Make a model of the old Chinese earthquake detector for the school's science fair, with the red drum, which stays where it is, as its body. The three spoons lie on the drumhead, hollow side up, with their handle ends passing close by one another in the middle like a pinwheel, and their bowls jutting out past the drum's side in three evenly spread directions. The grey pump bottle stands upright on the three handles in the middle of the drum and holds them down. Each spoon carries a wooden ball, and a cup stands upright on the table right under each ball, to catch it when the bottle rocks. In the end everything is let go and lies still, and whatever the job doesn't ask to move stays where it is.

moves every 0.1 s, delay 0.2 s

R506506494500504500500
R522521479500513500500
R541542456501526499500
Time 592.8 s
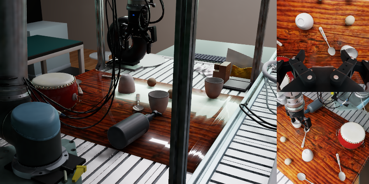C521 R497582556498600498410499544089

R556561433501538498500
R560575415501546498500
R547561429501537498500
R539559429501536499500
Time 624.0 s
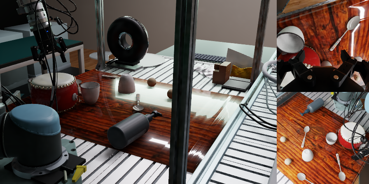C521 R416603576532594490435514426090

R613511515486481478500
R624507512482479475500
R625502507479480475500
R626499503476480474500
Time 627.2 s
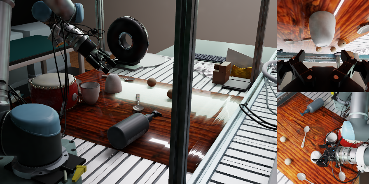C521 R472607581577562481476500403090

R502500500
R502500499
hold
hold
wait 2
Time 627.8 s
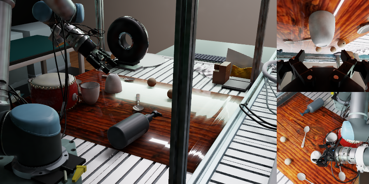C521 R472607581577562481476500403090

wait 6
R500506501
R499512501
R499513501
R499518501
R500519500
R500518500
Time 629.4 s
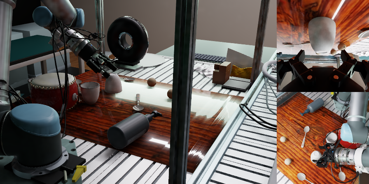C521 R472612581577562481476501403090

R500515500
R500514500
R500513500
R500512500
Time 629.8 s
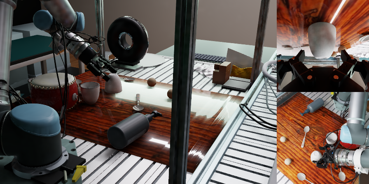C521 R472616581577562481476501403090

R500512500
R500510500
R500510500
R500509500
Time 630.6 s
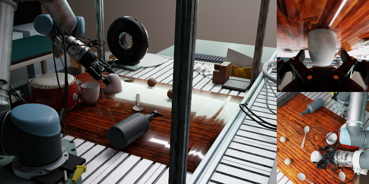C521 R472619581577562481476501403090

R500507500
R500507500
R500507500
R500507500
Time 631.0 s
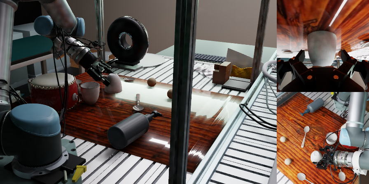C521 R472621581577562481476501403090

R500507500
R500506500
R500506500
R500506499
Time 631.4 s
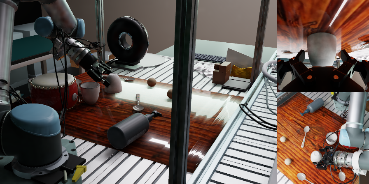C521 R472622581577562481476501403090

R500506499
R500505499
R500504500
R500503500499500500460
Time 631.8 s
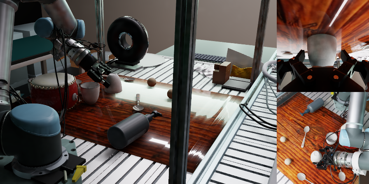C521 R472622581577562481476501403090

R500503500499500500460
R500502500499500500460
hold
R500500501500500500460
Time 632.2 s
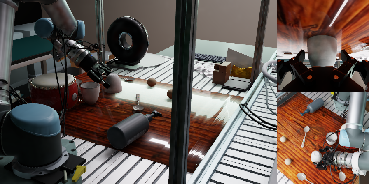C521 R472623581577561481476500403083

R500500500500500500460
R500500500500500500460
R500500500500500500460
R500496500
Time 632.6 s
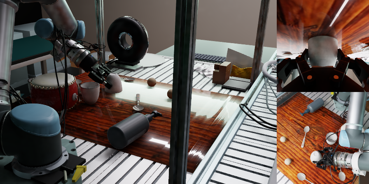C521 R472623581577561481476500403072

R500492500
R499488500502500508490
R499484500504500516490
R499484501506500523490
R499485501507500527490
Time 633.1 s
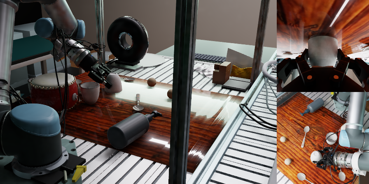C521 R472623581575563481476499403072

R498488501507500530490
R498490501508500531490
R498491501508500532490
R498492501508500532490
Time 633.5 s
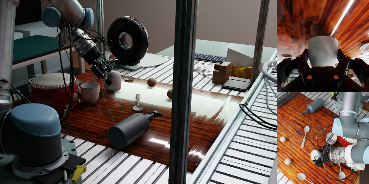C521 R472620581560578484476499403072

R498492501508499532490
R498493501508499531490
R497494501508500531490
R497494501508500531490
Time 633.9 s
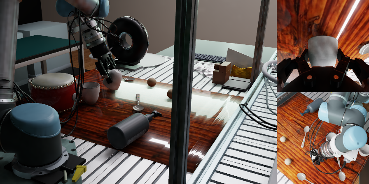C521 R471618581537592489476499403072

R497495501508500532490
R497495501508500532490
R498495502508500532490
R498495502508500532490
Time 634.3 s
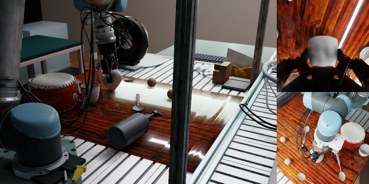C521 R470618581508600497476499403072

R498496502508500532490
R498497502508500532490
R498499502508501532490
R499499502508501532490
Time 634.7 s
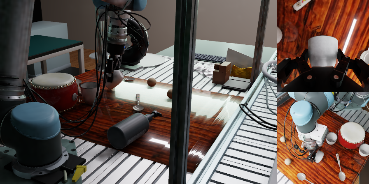C521 R470618582485599502477499403072

R499500501508501532490
R499501501508501531490
R500501501506501524490
R500501501506501521490
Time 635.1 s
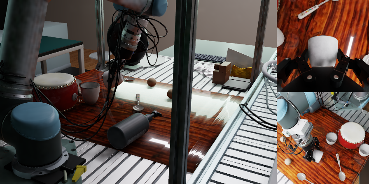C521 R469618582456589510476499403072

R500502501505500519490
R500502501505500519490
R500502501504500515490
R500501501504500518490
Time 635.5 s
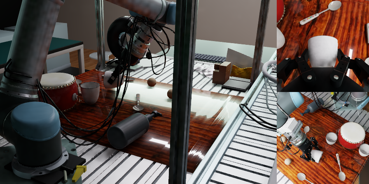C521 R468619582441579514476499403072

R499500501505500522490
R500500501504500518490
R500501501503501513490
R501501501502501508490
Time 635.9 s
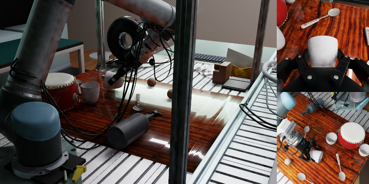C521 R468619582429568517477499403072

R501501500501501504490
R501502500
R500502500
R500503500
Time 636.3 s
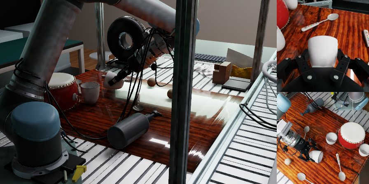C521 R468619582425563518476499403072

R500503500
R500504500
R500504500
R500504500
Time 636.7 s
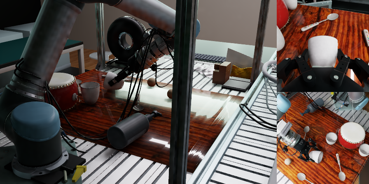C521 R468620582424563518476499403072

R500503500
R500502499
hold
hold
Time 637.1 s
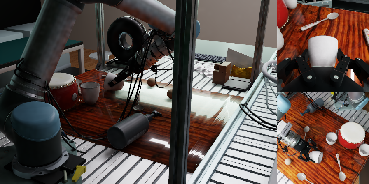C521 R468621582424563518476499403072

hold
hold
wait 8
R500500501500500500518
R500500501500500500518
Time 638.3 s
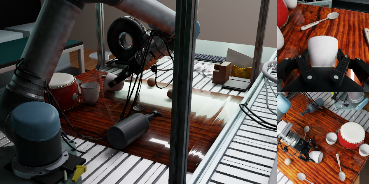C521 R468621582425563519476500403072

R500500501500500500518
R500500500500500500518
R500500500500500500518
hold
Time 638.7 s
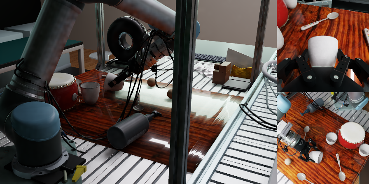C521 R468621582425563519476500403089

R500501500498500492500
R501502499497500484500
R501503499495499476500
R502503499494500471500
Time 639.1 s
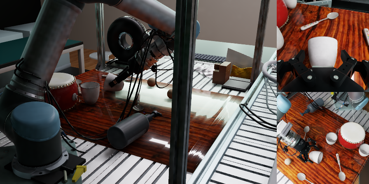C521 R468621582426564518476500403090

R502502499494500469500
R503502499493500468500
R503501499493500467500
R504501499493500467500
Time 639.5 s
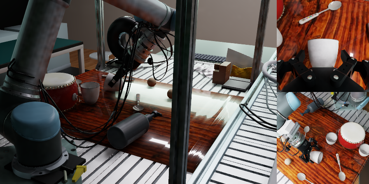C521 R469622582441580514476500403090

R504500500494500467500
R504500500494500467500
R504500500494500467500
R504500500494501467500
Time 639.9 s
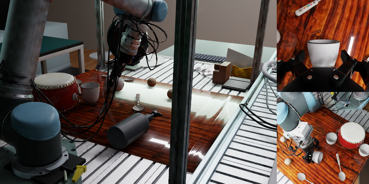C521 R469623582465593508477499403090

R504499499493501467500
R503499499493501467500
R503499499493500467500
R503498500494500467500
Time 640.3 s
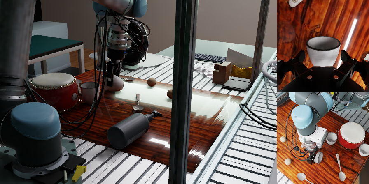C521 R470623581495600500476499403090

R503498500494500466500
R503500499493500466500
R503500499493500467500
R503500499493500467500
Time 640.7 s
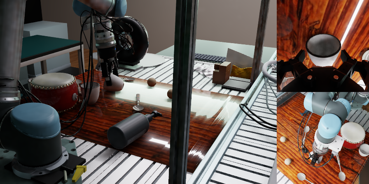C521 R471622581523597494476500403090

R503499500493500467500
R503498501493499467500
R502498500493499467500
R502498500493499467500
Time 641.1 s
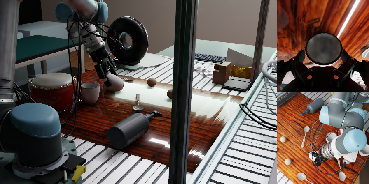C521 R472623581545588488476499403090

R502498500493499467500
R502497501493499466500
R501498501495499474500
R500498502497499482500
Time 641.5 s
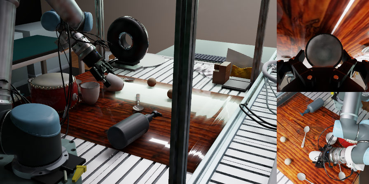C521 R472622580567572483476499403090

R500499502498500490500
R500500501499500495500
R500500500500500498460
R500500500500500499460
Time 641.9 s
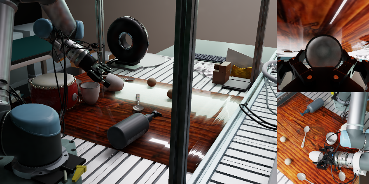C521 R473622581579558480476500403090

R500500500500500500460
hold
R500501499500500501460
R500501499500500501460
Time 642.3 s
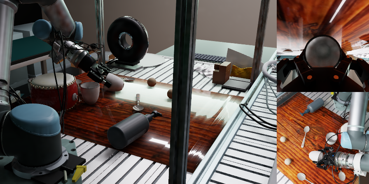C521 R473622581580557480476500403077

R500501499500500501460
R500496499500500501460
R500492499
R500485499503504503490
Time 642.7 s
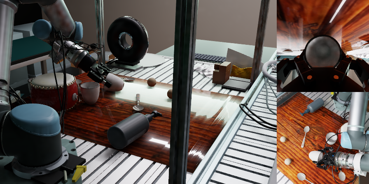C521 R472622581580557481476500403076

R500479500507507504490
R501481501507507504490
R501485501506505503490
R501490501504503502490
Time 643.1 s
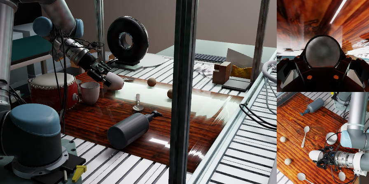C521 R472620581578559480474501403076

R501494500
R501496500
R501496500
R501497501
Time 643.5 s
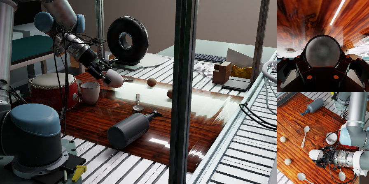C521 R472617581576561479471504404076

hold
hold
hold
hold
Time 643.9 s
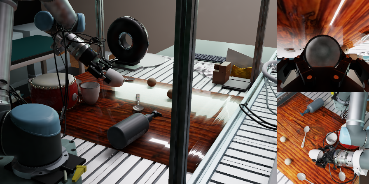C521 R473616581576561480470505405076

hold
R496497498501501500490
R487487490504502501490
R473472478509504502490
R456456462515507503490
R442442443521510505490
R431432424526513507490
R444446435521511506490
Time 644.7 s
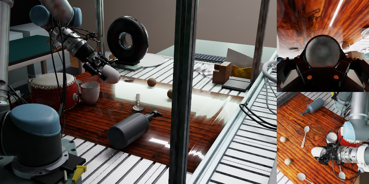C521 R467610577575564482467511406076

R440445420523513507490
R439446405525515509490
R452459421520513507490
R450459405522515509490
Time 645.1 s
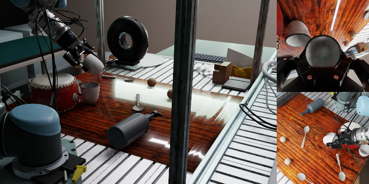C521 R450593558570571489456530415076

R451464394523517511490
R452468379524519513490
R463477402519515511490
R468484400518516511490
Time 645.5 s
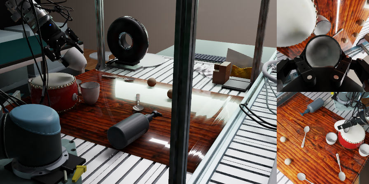C521 R439584539564577494445540427076

R474491403516515511490
R478496405515515511490
R482500415513514510490
R488502434510511508490
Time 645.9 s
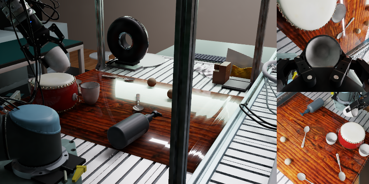C521 R428578512555583500430546445076

R493503456506507505490
R496503474503504503490
R498503486
R499503492
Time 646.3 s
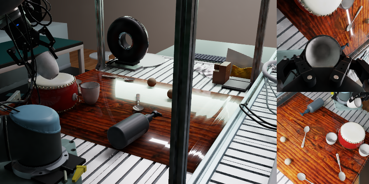C521 R425578498550586503423546455076

R499502495
R500502497
R500502498
hold
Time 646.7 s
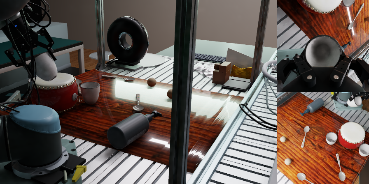C521 R425578496549587503422546456076

hold
hold
hold
hold
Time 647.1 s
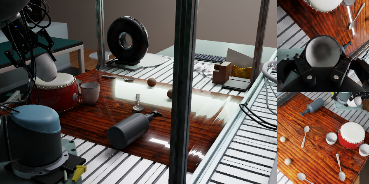C521 R425579495549587502422545456076

R499503501501501501490
R496514501505506505490
R492529501510512510490
R487545503516519516490
R482559505521525522490
R477568510525529526490
R474572515528532529490
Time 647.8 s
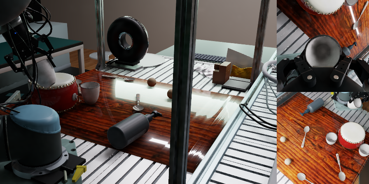C521 R423585495544590505416542466076

R472571520529532530490
R472565524529531530490
R475556525527527527490
R479545523523523523490
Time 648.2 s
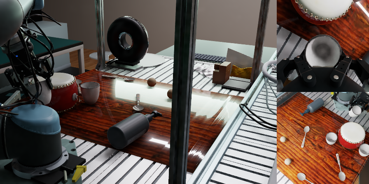C521 R417602498525595517404526497076

R485532519518517517490
R490520513512511512490
R494511508507506507490
R497505504504503504490
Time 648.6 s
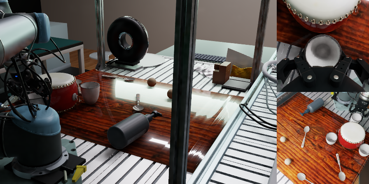C521 R412614504512594532402506520076

R499502502502502502490
hold
hold
hold
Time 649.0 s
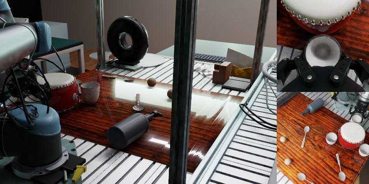C521 R411616505509593536403500523076

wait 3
R500501500
R500502500
R500503500
R500504500
R500505500
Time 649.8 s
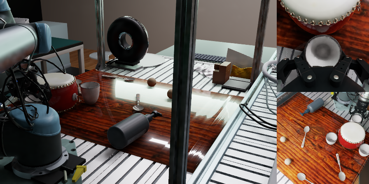C521 R411616505509593537403500524076

R500505500
R500505500
R500505499
R500505499
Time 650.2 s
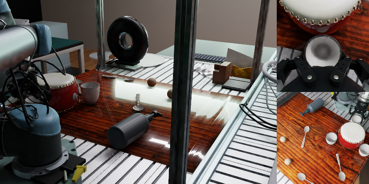C521 R411617505509593537403500524076

R500504499
R500504500
R500504500
R500504500
